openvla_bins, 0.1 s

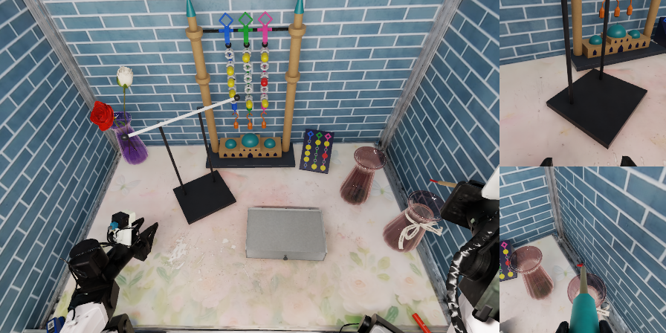R 393 42 462, 47 -33 82, 86 37 -35, 20. L -297 169 775, 36 -56 75, 93 26 -26, 45. Camera 847, -3 -65 -76

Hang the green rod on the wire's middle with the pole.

129 125 128 125 128 129 0 128 128 128 128 128 128 124
